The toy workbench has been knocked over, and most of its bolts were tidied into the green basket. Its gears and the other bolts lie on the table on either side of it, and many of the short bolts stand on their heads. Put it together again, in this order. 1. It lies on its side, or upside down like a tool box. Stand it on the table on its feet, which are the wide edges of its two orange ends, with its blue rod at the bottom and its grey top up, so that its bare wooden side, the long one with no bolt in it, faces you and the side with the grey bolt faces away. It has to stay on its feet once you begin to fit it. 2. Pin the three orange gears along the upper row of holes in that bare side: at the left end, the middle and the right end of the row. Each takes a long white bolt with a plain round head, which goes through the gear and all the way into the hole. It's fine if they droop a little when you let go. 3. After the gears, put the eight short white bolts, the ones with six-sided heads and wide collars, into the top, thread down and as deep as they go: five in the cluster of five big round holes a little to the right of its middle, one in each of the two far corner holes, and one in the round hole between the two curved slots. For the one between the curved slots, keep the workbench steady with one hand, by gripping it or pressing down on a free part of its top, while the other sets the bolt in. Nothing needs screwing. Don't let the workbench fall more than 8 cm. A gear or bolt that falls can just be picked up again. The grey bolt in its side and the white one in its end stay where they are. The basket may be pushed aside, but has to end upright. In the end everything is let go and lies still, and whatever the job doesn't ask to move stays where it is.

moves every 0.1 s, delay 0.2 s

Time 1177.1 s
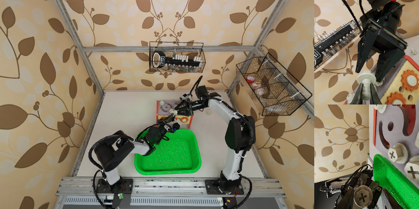C551 R530665370405530490531595495043 L527664364560485579565567464012

R497496495 L499504501
R497496496 L499503501
R497496495 L499504501
R501496500500499501506 L499504501
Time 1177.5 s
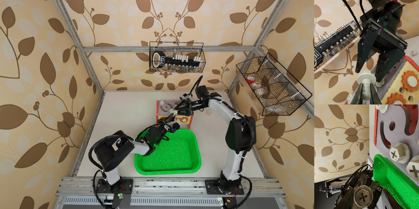C551 R530665370405530490531595496043 L527664364560484579565567464012

R504495504500499501506 L499503501
R506494507 L499504501
R508495511 L499503501
R512501517
R513506519 L499502501
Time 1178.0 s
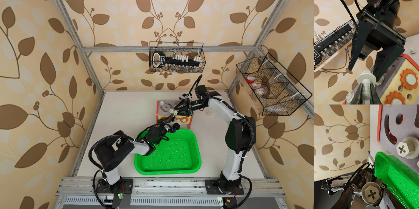C551 R529662368405530488531595496049 L527665364560486579564568464012

R513507521 L499502501
R515506523500503502500 L499502501
R515506524500503502500 L499502501
R514506522501503502500 L499502501
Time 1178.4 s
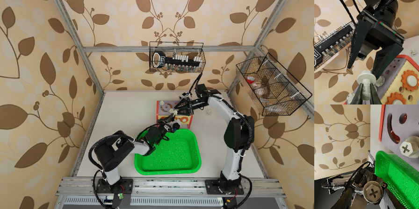C551 R529661368406530486531595496049 L527664364560485579564567464012

R512506519501502502500
R510509516 L499497500
R510512516499503501500 L499495500
R510513516498503500500 L499495499
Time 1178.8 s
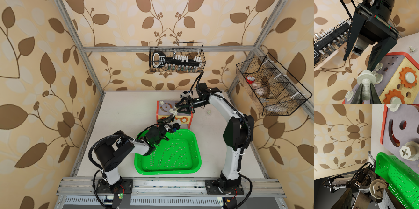C551 R531660370405529487530595498049 L527666364560488579563568463012

R510513516498503500500 L499495499
R508512514498503500500 L499495499
R505507509 L499495499
R501501504 L499495499
